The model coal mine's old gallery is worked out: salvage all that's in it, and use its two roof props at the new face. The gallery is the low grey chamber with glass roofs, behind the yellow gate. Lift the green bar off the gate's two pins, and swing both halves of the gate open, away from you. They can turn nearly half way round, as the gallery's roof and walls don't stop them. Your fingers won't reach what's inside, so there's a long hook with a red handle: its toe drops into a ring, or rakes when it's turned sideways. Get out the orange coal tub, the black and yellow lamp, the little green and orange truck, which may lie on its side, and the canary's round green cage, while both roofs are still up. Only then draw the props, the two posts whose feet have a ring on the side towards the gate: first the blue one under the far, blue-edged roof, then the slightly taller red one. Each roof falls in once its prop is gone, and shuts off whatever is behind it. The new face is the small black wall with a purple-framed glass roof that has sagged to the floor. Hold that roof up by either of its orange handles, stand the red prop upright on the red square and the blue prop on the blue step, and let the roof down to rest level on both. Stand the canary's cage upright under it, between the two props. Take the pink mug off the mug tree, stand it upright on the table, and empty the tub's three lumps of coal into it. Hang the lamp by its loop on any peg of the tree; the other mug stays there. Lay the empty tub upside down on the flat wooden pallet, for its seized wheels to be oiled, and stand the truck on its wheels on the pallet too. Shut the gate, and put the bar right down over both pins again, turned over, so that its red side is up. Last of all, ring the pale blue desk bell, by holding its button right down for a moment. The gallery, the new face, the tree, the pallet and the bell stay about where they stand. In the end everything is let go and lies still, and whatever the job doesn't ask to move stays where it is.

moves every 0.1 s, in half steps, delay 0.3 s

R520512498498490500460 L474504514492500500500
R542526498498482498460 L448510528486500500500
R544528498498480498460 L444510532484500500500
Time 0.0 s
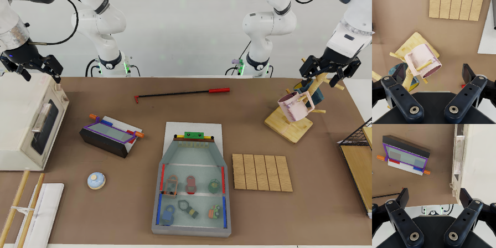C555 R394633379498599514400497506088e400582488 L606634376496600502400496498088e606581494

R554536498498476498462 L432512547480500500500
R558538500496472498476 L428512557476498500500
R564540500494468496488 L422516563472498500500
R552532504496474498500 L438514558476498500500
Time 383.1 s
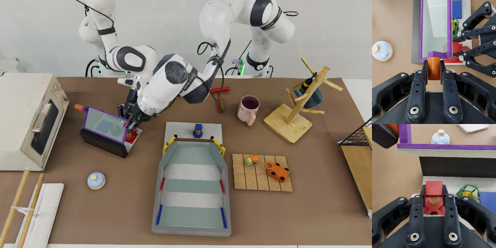C555 R443706381472559424407501536029e409582490 L451685372448585506538517591021e557616463

hold
R504492500
R504490500
R506488500
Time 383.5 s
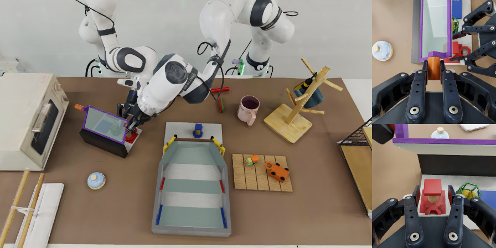C555 R442707382471559425407500536051e410582489 L451685372448585506538517591021e557616463

R506488500
R506488500
R506488500
R506488500
R506488500
R504488500
R508480512
R510472524
R516460548
R519452572
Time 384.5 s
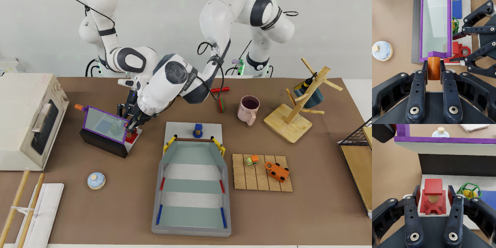C555 R443707382472559425407500535051e409582490 L451685372448585506538517591021e557616463

R527452592
R531452602
R525458592
R537464574504498500500
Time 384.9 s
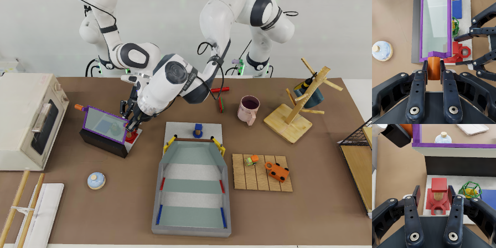C555 R448702386472557423406502535051e405581492 L451685372448585506538517591021e557616463

R552470558
R560474546504496502500
R574482533502490506500
R582486517498484506500
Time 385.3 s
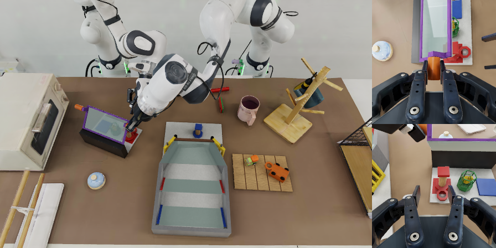C555 R456696396474558423406503534051e398581495 L451685372448585506538517591021e557616463

R584492507496482508500
R590504499494478508500
R596510493494474508500
R596514487492474508500
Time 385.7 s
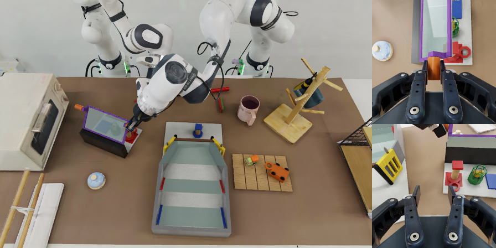C555 R469693400481557420403504526051e401581495 L451685372448585506538517591021e557616463

R572514487494480506500
R564512488494482504500
R556512490494484504500
R552510492494486502500
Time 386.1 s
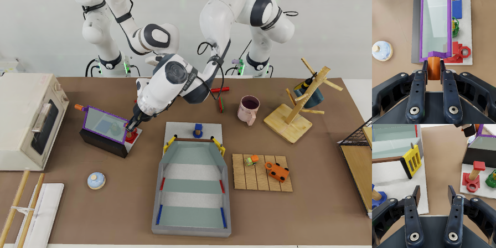C555 R481694400490554416401502514051e408581495 L451685372448585506538517591021e557616463

R546508494496488502500
R540508496496490502500
R534508496496492502500
R530508496496492502500
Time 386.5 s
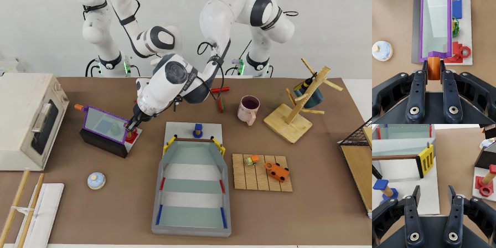C555 R487694399494552415400501507051e413582495 L451685372448585506538517591021e557616463

R530510496498492500500
R528510496498492500500
R526508496498494500500
R520508496
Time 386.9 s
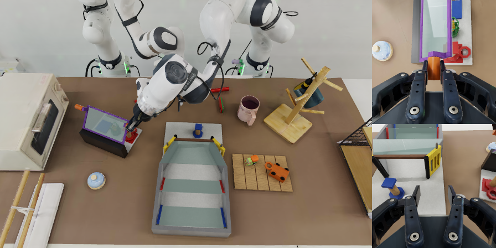C555 R491694398497551414400501503051e416582495 L451685372448585506538517591021e557616463

R514508498
R512508500
R510508500
R508506500
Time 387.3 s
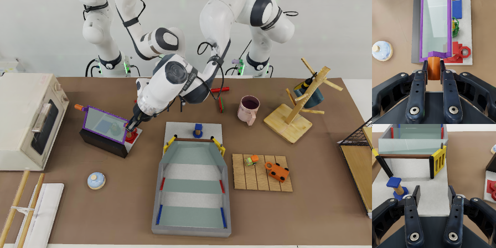C555 R493695398499550414400501502051e417582494 L451685372448585506538517591021e557616463

R508506500
R508506500
R508506500
R508506500
R508506500
R504506498
R502504498
R500502496
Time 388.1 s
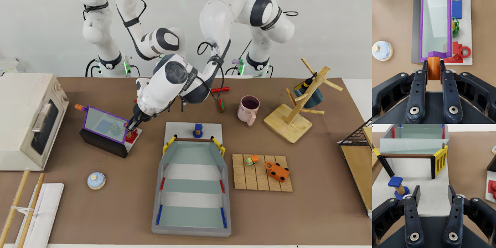C555 R494695398500550413400501501051e418583495 L451685372448585506538517591021e557616463

hold
hold
hold
R516502498
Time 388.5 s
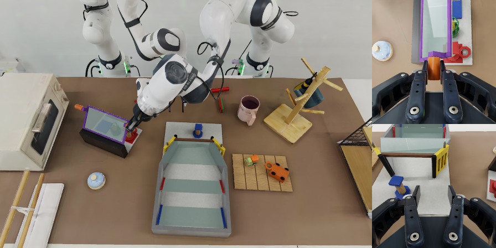C555 R495695398500550413400501501051e420583495 L451685372448585506538517591021e557616463

R536504500500504500500
R560506500500508500500
R576512503502512500500
R588516503502514502500
R592516501500514506500
R590514499500514506500
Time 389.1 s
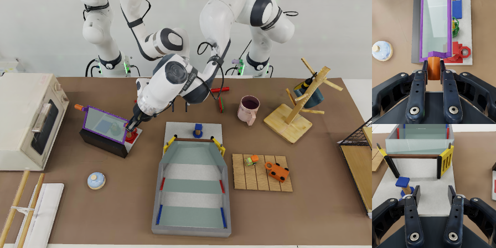C555 R503695399499550414400503503051e426585495 L451685372448585506538517591021e557616463

R588510499498514508500
R558506496498512508500
R530502496500510508500
R504508486500508506500
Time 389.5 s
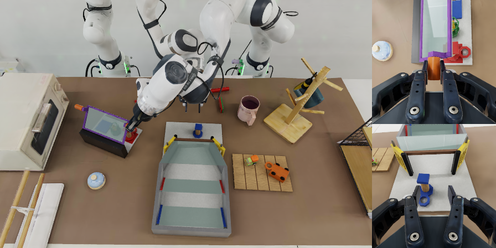C555 R515697399496551414400504507051e436589496 L451685372448585506538517591021e557616463

R490512476502506506500
R482520462502506506500
R482526452502506504500
R486524456504504504500
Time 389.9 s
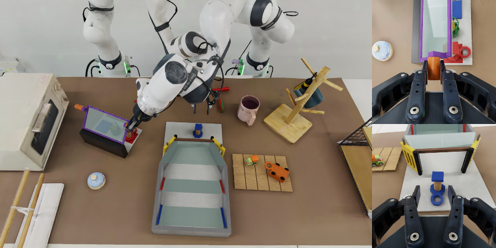C555 R521699398494549413400503509051e443593496 L451685372448585506538517591021e557616463

R490522458
R494518464
R494514468
R496510474
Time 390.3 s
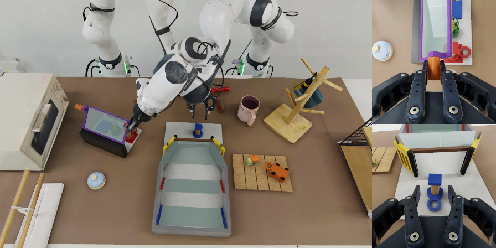C555 R519703393492550414401502510051e446595494 L451685372448585506538517591021e557616463

R496508476
R496506476
R494506476
R494506474
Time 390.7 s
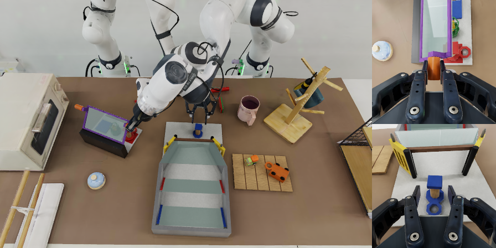C555 R518706389491550414401501511051e448597493 L451685372448585506538517591021e557616463

R494506474
R496502478
R496498484
R496496488
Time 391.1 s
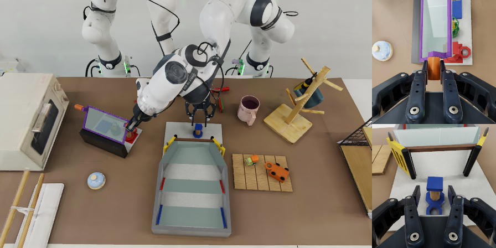C555 R518707387491551414401501511051e449598492 L451685372448585506538517591021e557616463

R496494490
R496494492
R496494492
R496494492
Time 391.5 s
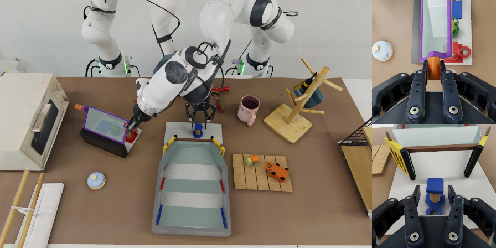C555 R518707386491550414401501511051e450598491 L451685372448585506538517591021e557616463

R496494492
R496496492
R498496496
R498498498
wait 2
R500500502500498502460
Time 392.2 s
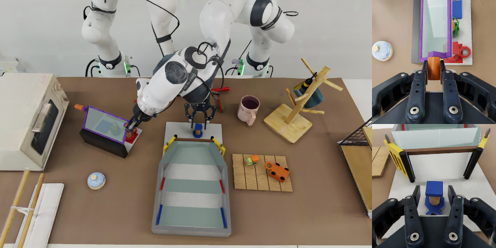C555 R518707385491550414401501511051e450598491 L451685372448585506538517591021e557616463

R500500502500498502460
R500500500500500502460
R498500500500500502464
R498500500500500502471
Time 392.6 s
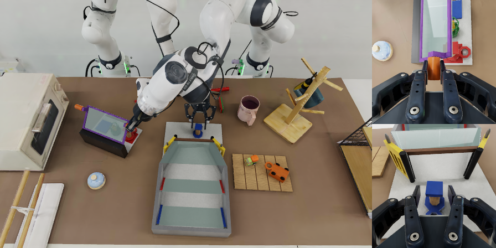C555 R518707385491550414401501511037e450598491 L451685372448585506538517591021e557616463

R498500500500500502471
R498500500500500502471
hold
hold
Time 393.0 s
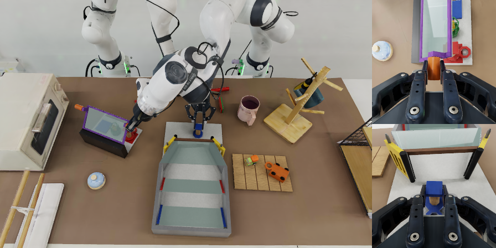C555 R518707385491550414401501511029e450598491 L451685372448585506538517591021e557616463

hold
hold
hold
hold
hold
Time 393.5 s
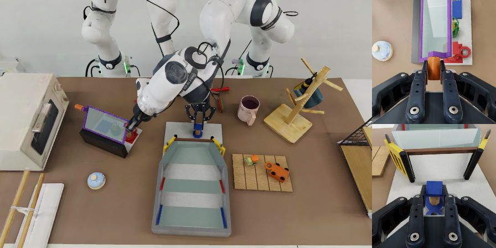C555 R518707385491550414401500510029e449598492 L451685372448585506538517591021e557616463

hold
R500482508
R498466514
R470458522500506498490
R440452530500512498490
R420454535500516498490
R398464543504520498490
R388474549504520496490
R382480549504522496490
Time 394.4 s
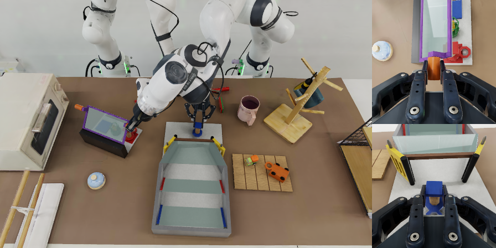C555 R515703385489548413401500513029e447596493 L451685372448585506538517591021e557616463

R406484543504518494490
R408484543502518494490
R404484543502520494490
R394484545502522494490
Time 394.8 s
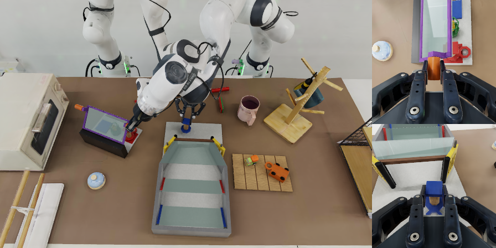C555 R501701389481549415402498521029e440591494 L451685372448585506538517591021e557616463

R414484541502518494490
R412484541502518494490
R406484541502520494490
R394486541502524494490
